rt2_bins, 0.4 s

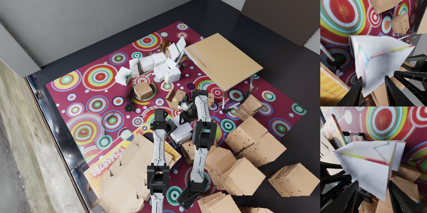R 290 -405 285, 10 43 -90, -28 -85 -44, 65. L 313 -322 282, -16 -56 -81, -18 -79 58, 48. Camera 85 36 1260, 35 -37 -86, -72 -69 0

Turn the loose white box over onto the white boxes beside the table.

0 126 122 121 129 129 128 78 126 121 121 128 130 127 121
